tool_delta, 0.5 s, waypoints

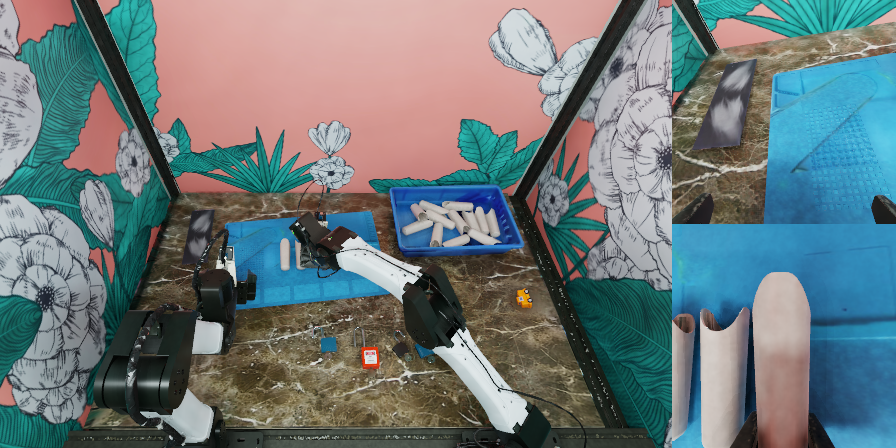R -46 853 582, -15 85 51, 99 14 6, 25. L -268 811 502, -17 43 89, 98 19 10, 96. Camera 891, 1 77 64, 100 -1 0

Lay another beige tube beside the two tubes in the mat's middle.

R487507519498497499486 L500500500
